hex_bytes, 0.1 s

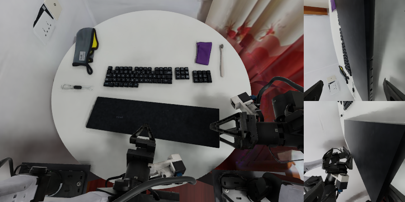R 173 440 86, -91 39 12, 38 92 -10, 91. L -28 465 71, 13 50 85, -10 86 -49, 92. Camera 558, -2 93 38, 100 2 0

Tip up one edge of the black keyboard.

7FA8048037F680280D000800800800800800800000
